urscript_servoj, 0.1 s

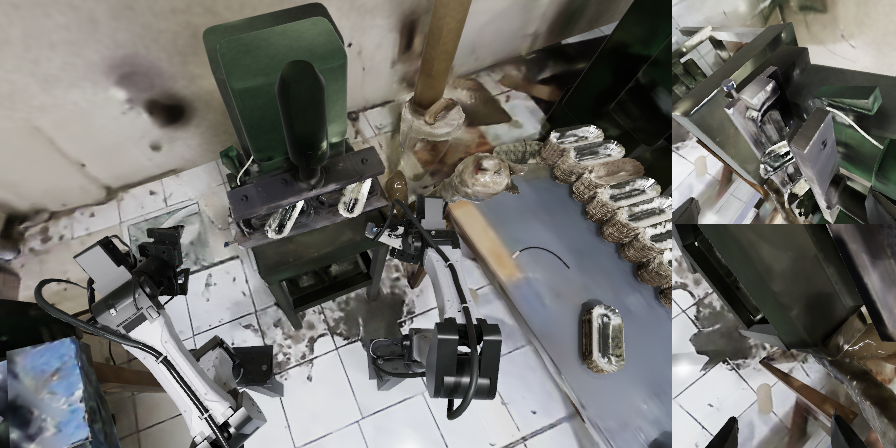R joints -5 69 44 -38 -17 -75, 281 -206 102, 46 26 -85, 87 -31 38, 49. L joints 38 47 69 -73 34 -56, 200 267 286, 75 -11 -65, 65 -8 76, 92. Camera -128 -48 984, 47 0 -88, -5 -100 -2
servoj([-0.0820, 1.2030, 0.7606, -0.6627, -0.2881, -1.3156]) # right
rq_move(118) # right
servoj([0.6593, 0.8280, 1.2014, -1.2785, 0.5855, -0.9815]) # left
rq_move(0) # left

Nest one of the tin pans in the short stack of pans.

servoj([0.1308, 1.2043, 0.8877, -0.6133, -0.2448, -1.4652]) # right
rq_move(116) # right
